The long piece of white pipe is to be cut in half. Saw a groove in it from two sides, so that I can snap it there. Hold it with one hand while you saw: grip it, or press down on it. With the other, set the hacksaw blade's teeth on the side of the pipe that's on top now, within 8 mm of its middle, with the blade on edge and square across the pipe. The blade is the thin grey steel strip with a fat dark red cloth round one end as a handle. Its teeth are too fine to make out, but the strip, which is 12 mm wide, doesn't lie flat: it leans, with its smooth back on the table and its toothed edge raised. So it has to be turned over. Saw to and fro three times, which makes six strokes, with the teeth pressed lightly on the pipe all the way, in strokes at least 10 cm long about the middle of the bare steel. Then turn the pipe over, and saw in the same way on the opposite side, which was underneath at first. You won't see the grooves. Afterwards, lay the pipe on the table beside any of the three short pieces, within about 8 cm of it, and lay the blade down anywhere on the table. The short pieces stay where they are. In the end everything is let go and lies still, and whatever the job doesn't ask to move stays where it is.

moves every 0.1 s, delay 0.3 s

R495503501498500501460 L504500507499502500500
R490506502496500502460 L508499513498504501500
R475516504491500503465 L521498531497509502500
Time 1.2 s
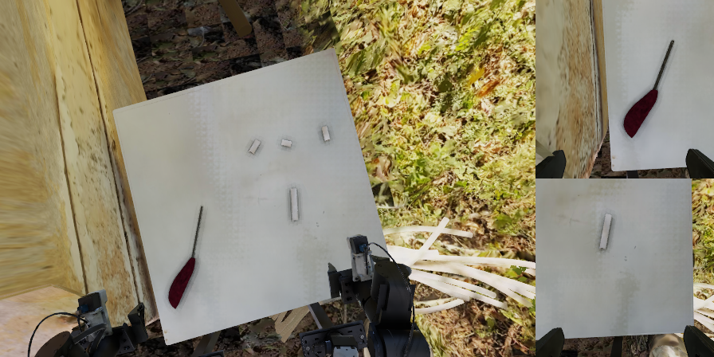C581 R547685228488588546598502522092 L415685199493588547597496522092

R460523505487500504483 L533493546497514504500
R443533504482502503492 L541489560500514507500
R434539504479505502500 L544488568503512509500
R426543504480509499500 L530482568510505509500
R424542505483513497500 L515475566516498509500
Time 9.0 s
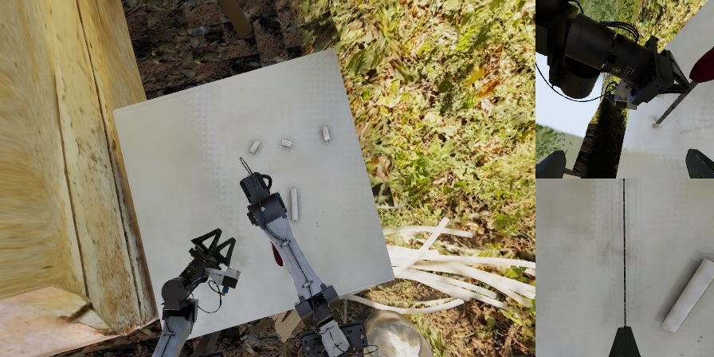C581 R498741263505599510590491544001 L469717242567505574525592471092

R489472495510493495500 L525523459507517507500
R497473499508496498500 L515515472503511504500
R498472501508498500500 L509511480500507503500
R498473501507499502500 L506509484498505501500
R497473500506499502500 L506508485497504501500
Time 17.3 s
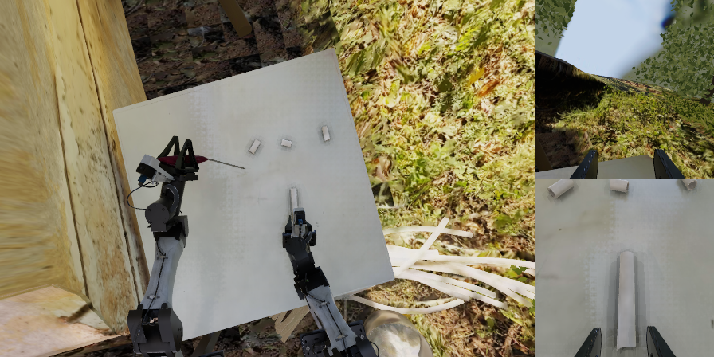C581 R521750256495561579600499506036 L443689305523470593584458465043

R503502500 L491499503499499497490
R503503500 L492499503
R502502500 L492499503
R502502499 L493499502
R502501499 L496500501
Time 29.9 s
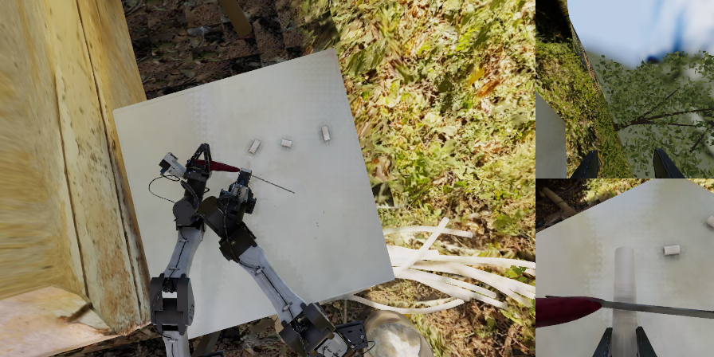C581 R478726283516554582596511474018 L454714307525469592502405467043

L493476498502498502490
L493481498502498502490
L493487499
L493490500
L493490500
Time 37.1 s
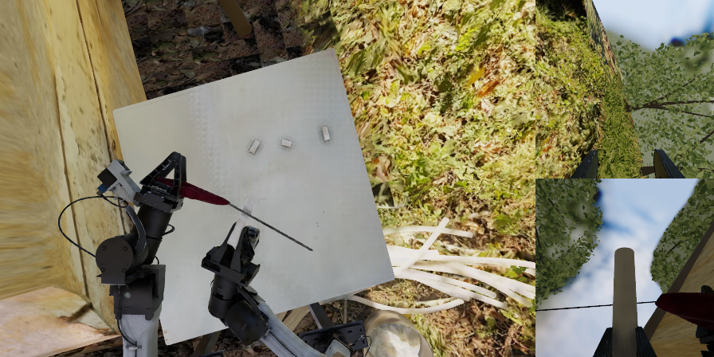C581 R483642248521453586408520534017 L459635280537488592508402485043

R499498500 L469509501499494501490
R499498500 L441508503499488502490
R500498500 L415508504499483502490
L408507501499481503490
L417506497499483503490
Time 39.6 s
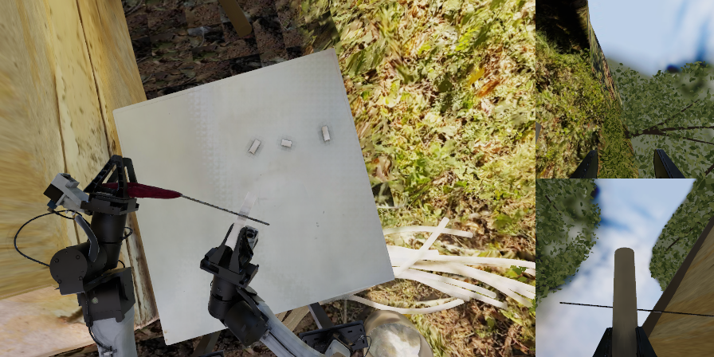C581 R482641247519451585408520533017 L431636279517486597508402484044

R501502501 L555506498499511503490
L580505497499516503490
L583505493500517503490
L575505490500515503490
L543506492500509503490
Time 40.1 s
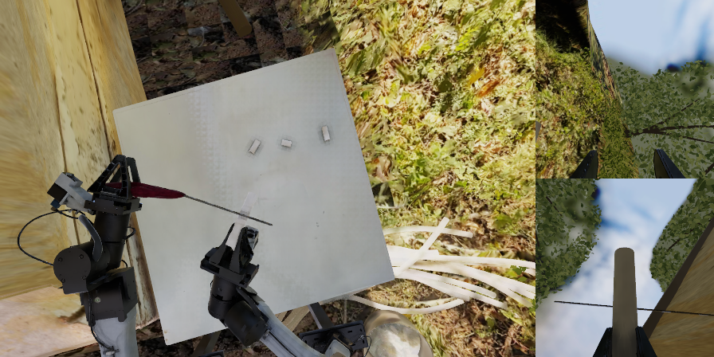C581 R483641248520452585408520533017 L438636279522486597507402484044

R499499500 L519506495499504503490
R498498500 L486506499499498503490
R498498500 L467506502499494503490
R498498500 L440506503499488503490
R498499500 L414506504499483503490
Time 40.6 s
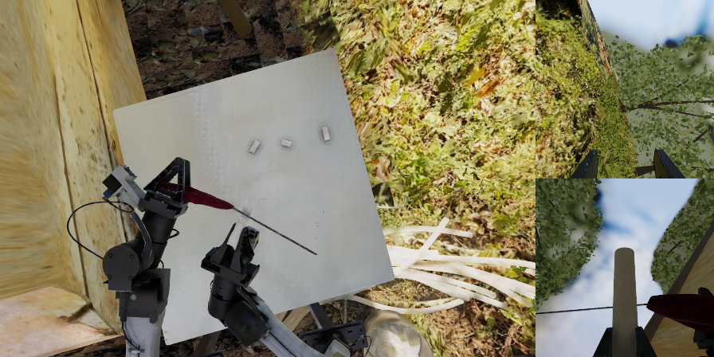C581 R483642248521453586408520534017 L461636278537485592505402482044

R500499499 L409506501499482503490
L418507497499483503490
L451506496499490503490
R502501501 L477506497499495503490
R502501501 L509506499499502503490
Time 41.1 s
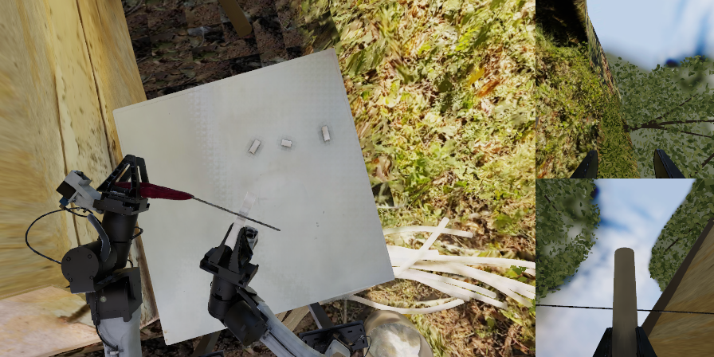C581 R482641248519452585408521532017 L436636279521485597508402484044

R502502500 L528506500499505503490
R501502500 L555506498499511503490
L580506497499516503490
L583506494499517503490
L574506491499515503490
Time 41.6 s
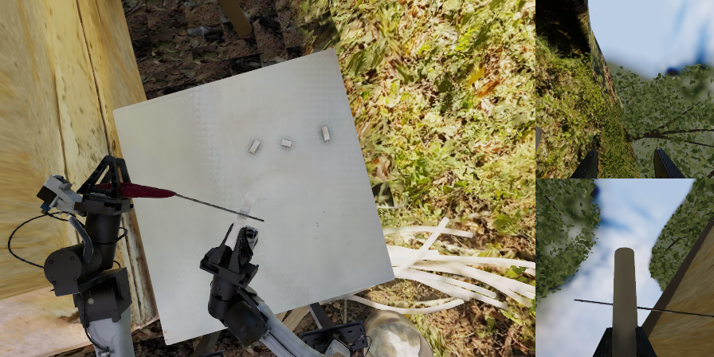C581 R482641247519452585408520533017 L432636279518486597509402484044

L543506493499509503490
R498498500 L519506495499504503490
R498498500 L503497497499501503490
R498498500 L500487496
R498498500 L501479497501501503490
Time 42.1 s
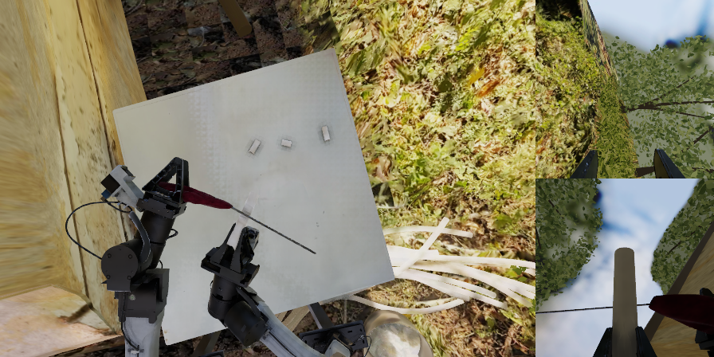C581 R483642248521453586408520533017 L460636278536486592505402483044

L501476500503501502490
R501502501 L500488503
R502502501 L500499505
R502502501 L500505505
R502502501 L499505505
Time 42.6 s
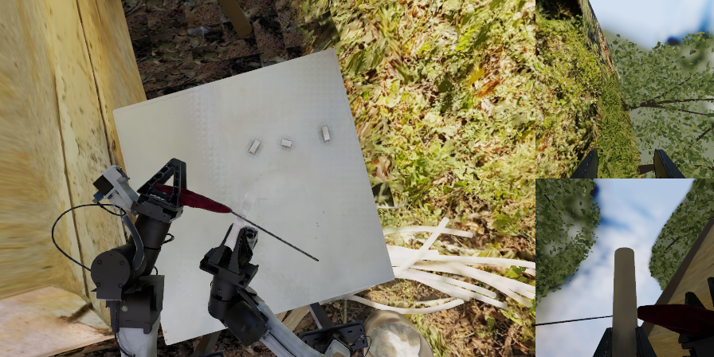C581 R482641247519451585408520532017 L461629276538486592507402482044

R502502501 L499503504
R502502501 L499502503
R501502500 L499501501
hold
hold
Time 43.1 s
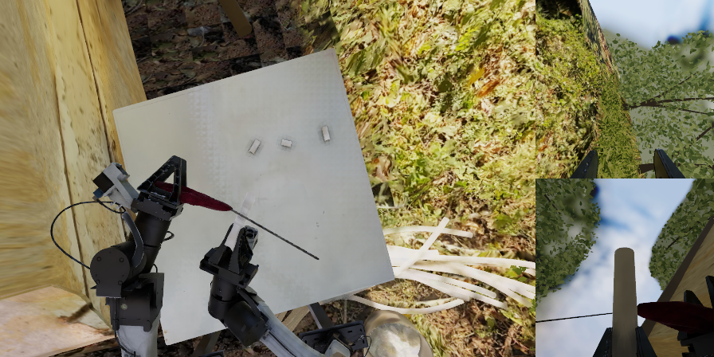C581 R482641247519451585408520532017 L461629277538487592508402483044

hold
hold
hold
L490500501500498500490
R500500501 L481500502500496500490
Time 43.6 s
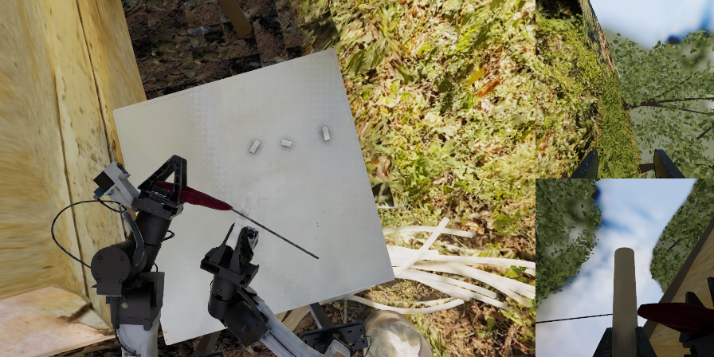C581 R483641248520452586408520533017 L461629277538487592508402483044

R499504503498501497490 L458503506498489498490
R497507505496502494490 L435506510496483497490
R493523513486507483490 L425519514490474493490
R492538521477512473490 L425528516486467489490
R496547525472516466490 L439539516483464489490
R501550526472518463490 L447545514482463491490
R506548527473518461490 L453551510481465497490
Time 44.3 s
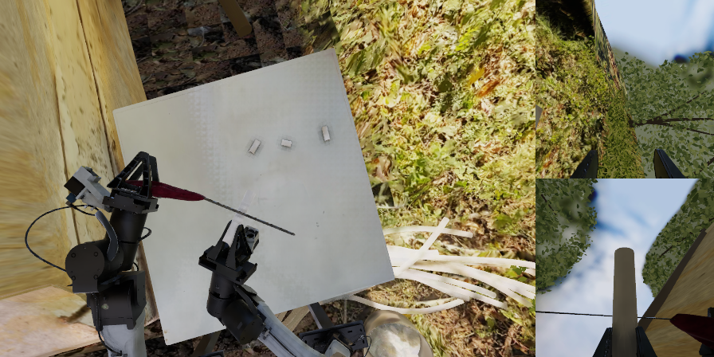C581 R480645250517457589412534533017 L444633280522494597508401492044

R508546528473517458490 L458554506481467502490
R509542531474515457490 L466557502479473509490
R508537533476513457490 L471560499477478513490
R507538536476510457490 L475562496474484517490
R504546539473508454490 L478563493472488519490
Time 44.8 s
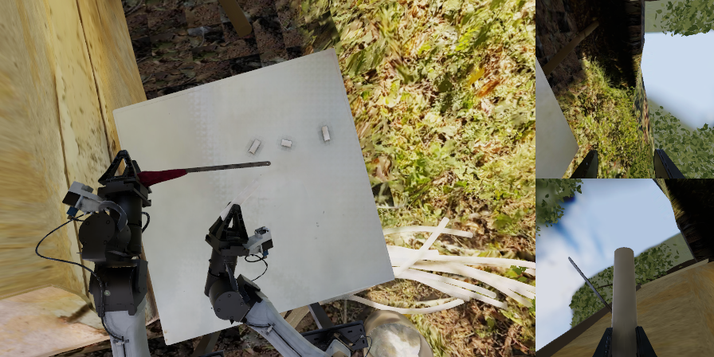C581 R478664261519484597454585524017 L427654284482523596501403524044

R503552541472505454490 L484562490471494519490
R503553541471502456490 L489561488470498519490
R503558542470498457490 L494561484469502516490
R503562542469496458490 L498562483469505514490
R503571542467493459490 L502562480469509509490
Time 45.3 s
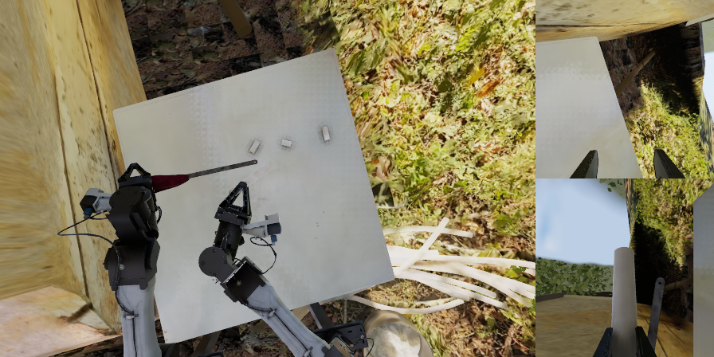C581 R481678275527505596514599491017 L420683281463554575512422562044

R503578542465492460490 L505564477468512506490
R504587541463489462490 L511571472466514501490
R505594540462488464490 L516578469464516496490
R507602535463486468490 L520585467464516492490
R507606531465485472490 L522588466466516490490
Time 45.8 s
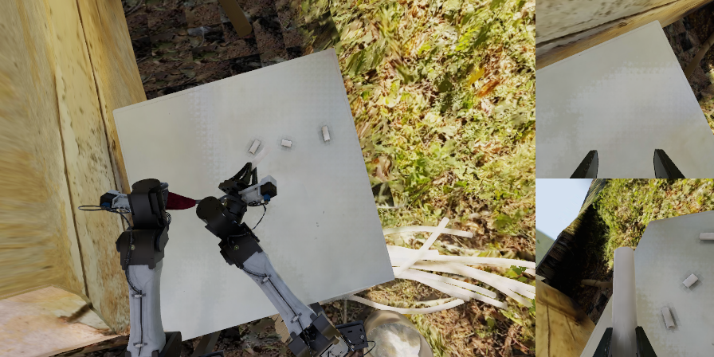C581 R485702291532532589564562455017 L420706272463578550527458587044

R507605522472487478490 L519590470473512490490
R506602515479489483490 L515589474478509491490
R504581506486493489490 L509572482486505494490
R503561502491496493490 L505557486491503497490
R504544499495499496490 L502540490494501499490
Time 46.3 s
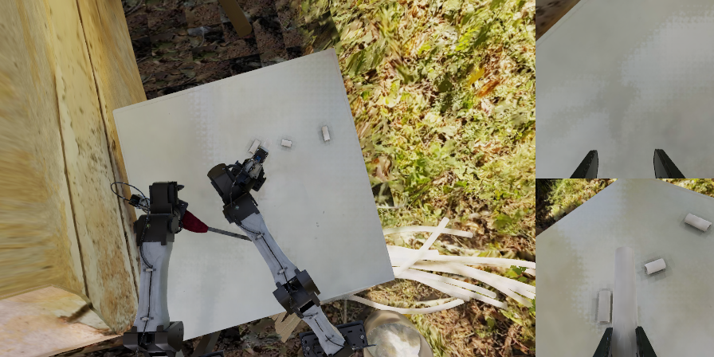C581 R489739302535556575586511451017 L427736260479596519541491591044

R506538498497500496490 L500530490495500500490
R508539496496501496490 L499525491496500501490
R510542493494501495490 L498524490496500501490
R510538494494502495490 L498520490496500501514
R510536494494502495490 L498516490496500501500
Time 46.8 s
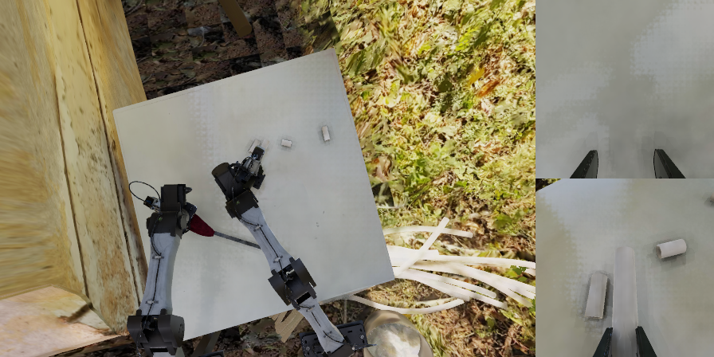C581 R487751305533558574589506456017 L429753258485598513545495589044

R510534494495502495490 L499513491496499501500
R510530494495502496490 L498512491496499501491
R509528494495502496490 L498511492496499501491
R509528495496502496490 L498511492496499501495
R509525495496502496490 L498510492496499501500
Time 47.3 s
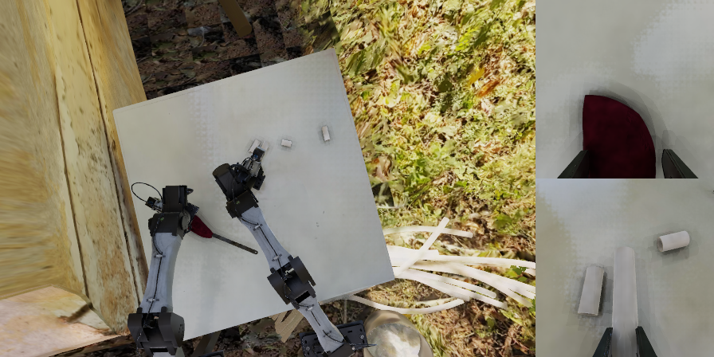C581 R488754304533559574590505456017 L430755258485598513545495589054

R508519496497502497490 L498509493497499501500
R506508498 L498506496
R503501499500501499520 L499503498499499501506
R503502499500501499520 L499500500500500501506
R502501499500501499516 L498499500
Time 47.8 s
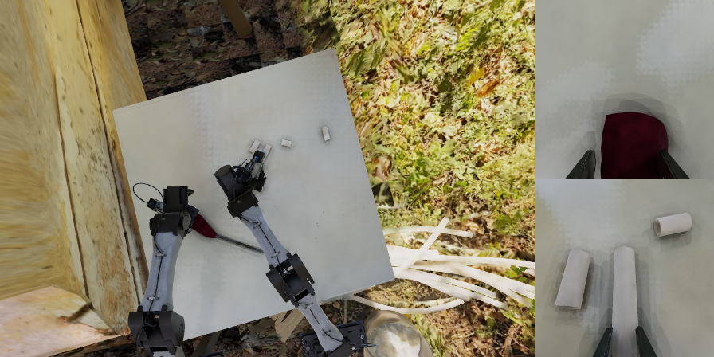C581 R489761303535561571590501455017 L430757256485598510545498589047

L499498500
L499498501
L500498501
L500498501501500500506
L500498501501500500506
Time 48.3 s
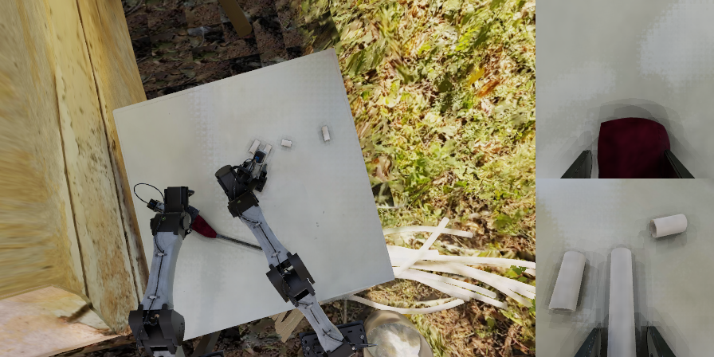C581 R490761303537560571589500454036 L429758255484598509545499589053

hold
L500498501
L500498501
L500498501
L500497501500500500518
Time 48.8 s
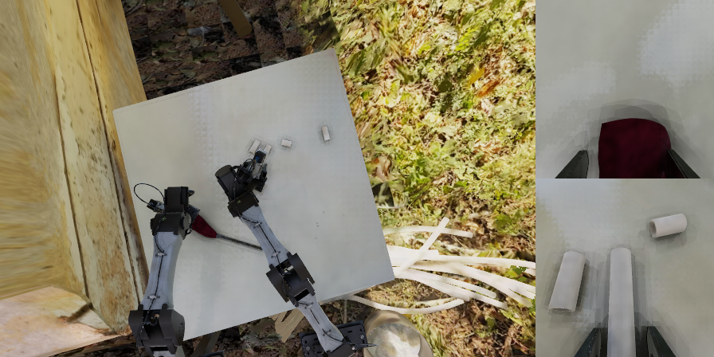C581 R490761303537560571589500454036 L429759255484598509545499589058

L500497501500500500518
L500497501501500500508
L500497502
L500497501
L500498501
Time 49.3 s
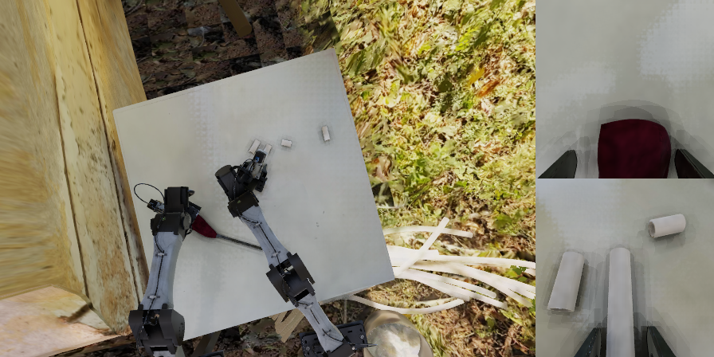C581 R490761303537560571589500454036 L429759255484598509545499589075

R498494499 L500489501
R498486497 L500479501
R496469494 L500458503
R494453492 L500438507504500500500
R492447494503499503500 L500439510506500500500
R487442498506498506500 L500448510506500500500
R484443503508498507500 L500467507505500500500
R484444505510498508500 L500481507505500500500
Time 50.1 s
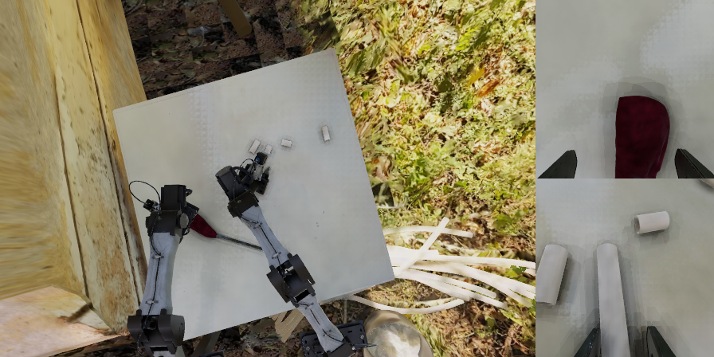C581 R493760300542562566588491453036 L429749254484599505545502589075

R485448507510499509500 L500491503
R486452506509499508500 L500492502
R486454506509499508500 L500492501
R486455506509499507500 L500492501
R488459505508499507500 L500492501
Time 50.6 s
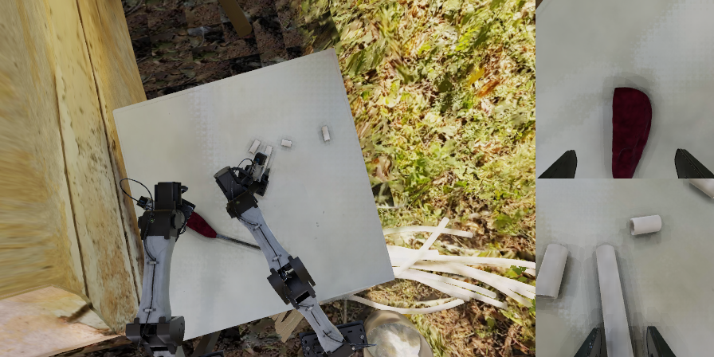C581 R493757298542563565588490453036 L429740255484598508545500589075

R492468504506499505500 L500492502
R496482502503499503500 L500493502
R499497501 L500493502
R500506500 L501494502
R500507500 L500496501
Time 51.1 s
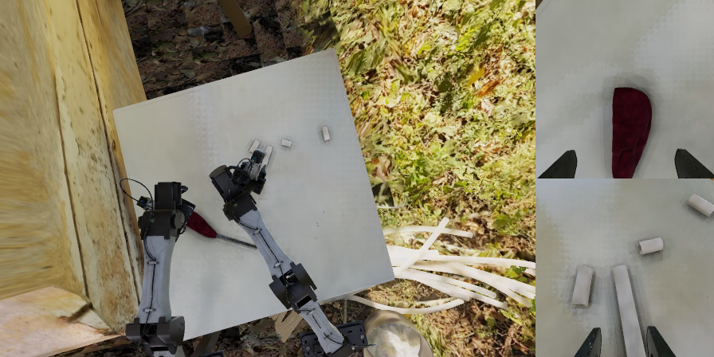C581 R489746300538560570589499454036 L429740256484598508545500589075

R501507500 L500498501
R501507500
R501506500
R502506500
R501506500
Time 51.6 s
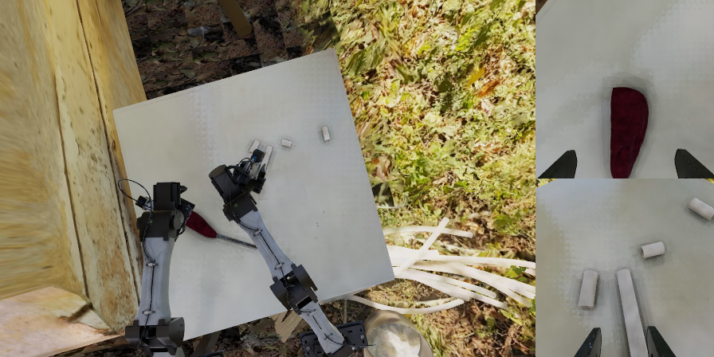C581 R489744300536560571589501454036 L429738256484598510545498589075

R501506500
R501506500
R501506500
R501506500
R501505500
R501505500
R501505500
R501505500
R501503500
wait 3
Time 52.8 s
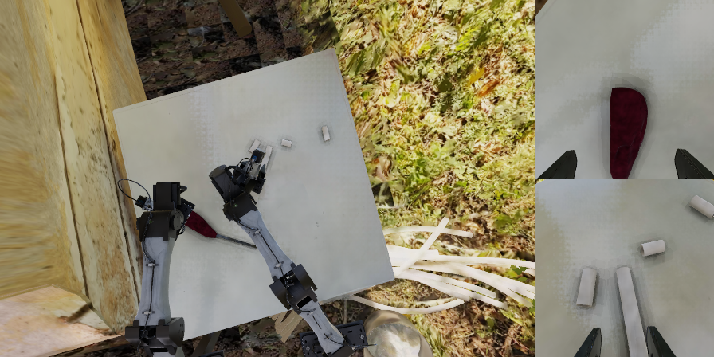C581 R489746300537560571589500454036 L429738256484598510545498589075

done
